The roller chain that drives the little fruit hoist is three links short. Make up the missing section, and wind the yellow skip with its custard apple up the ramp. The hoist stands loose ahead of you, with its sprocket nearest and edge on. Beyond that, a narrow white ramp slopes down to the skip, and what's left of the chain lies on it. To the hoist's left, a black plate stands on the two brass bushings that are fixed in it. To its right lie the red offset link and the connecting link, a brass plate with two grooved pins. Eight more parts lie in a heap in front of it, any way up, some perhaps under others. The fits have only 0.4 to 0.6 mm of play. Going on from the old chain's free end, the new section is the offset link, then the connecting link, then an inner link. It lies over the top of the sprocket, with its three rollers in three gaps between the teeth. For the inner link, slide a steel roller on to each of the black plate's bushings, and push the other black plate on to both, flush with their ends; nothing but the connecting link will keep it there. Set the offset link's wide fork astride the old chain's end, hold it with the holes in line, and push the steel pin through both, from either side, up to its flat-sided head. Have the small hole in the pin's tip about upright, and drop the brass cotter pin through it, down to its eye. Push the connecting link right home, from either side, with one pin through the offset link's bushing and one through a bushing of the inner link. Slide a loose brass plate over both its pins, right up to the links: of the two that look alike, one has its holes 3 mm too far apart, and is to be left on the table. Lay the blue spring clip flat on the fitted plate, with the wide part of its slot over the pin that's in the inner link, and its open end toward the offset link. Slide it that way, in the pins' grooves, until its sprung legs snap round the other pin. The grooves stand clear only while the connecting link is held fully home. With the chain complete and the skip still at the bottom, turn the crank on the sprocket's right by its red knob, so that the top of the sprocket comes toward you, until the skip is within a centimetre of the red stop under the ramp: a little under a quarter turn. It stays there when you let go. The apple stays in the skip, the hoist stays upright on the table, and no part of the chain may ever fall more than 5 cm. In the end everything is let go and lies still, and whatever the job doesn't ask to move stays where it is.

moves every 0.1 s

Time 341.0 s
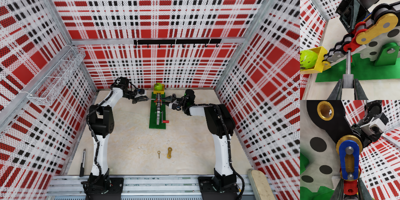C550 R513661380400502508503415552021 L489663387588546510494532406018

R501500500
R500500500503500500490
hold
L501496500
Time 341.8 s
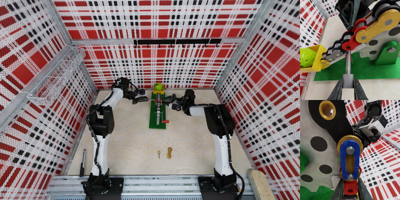C550 R513661380400502509503414550021 L489664387587547511495531405018

L500496500
hold
hold
hold
hold
L500500500
L501499499
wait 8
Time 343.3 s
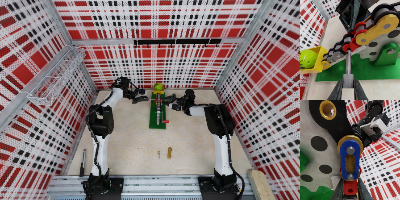C550 R513661380400501509503413550021 L489663386588547511495532405018

hold
L500499500
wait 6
L501499500
L502499500
L503499500
L503499500
L503499500
L503499501
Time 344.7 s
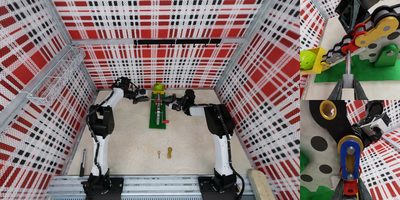C550 R513661380400501509503413549021 L490663386588547510494531405018

L503499501
L504500501
L503500501
L503500501
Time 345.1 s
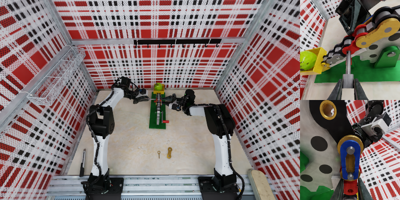C550 R513661380400501509503413549021 L491662386588547511495531405018

hold
hold
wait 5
L501500500503500500490
L501500500505500499490
